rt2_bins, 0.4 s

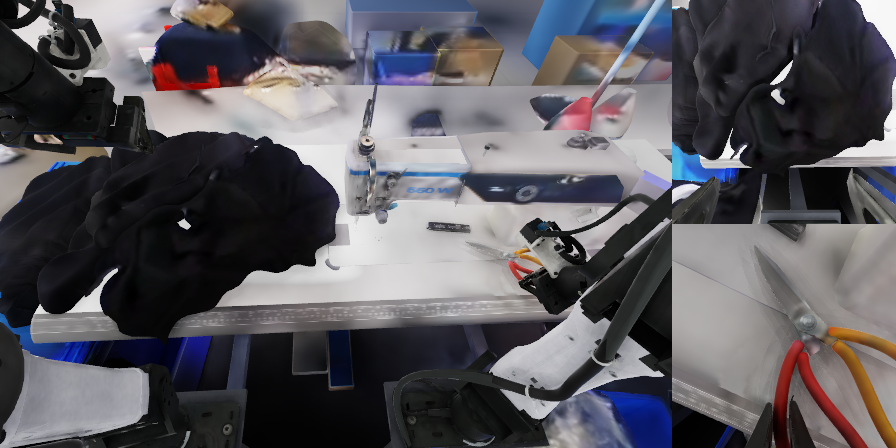R 210 -395 36, 53 14 -84, 42 -90 12, 10. L 278 262 310, 45 1 -89, -1 -100 -1, 92. Camera -80 -9 565, 64 -5 -76, -5 -100 2

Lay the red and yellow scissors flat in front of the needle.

0 128 128 127 128 129 129 255 128 128 128 128 128 128 0
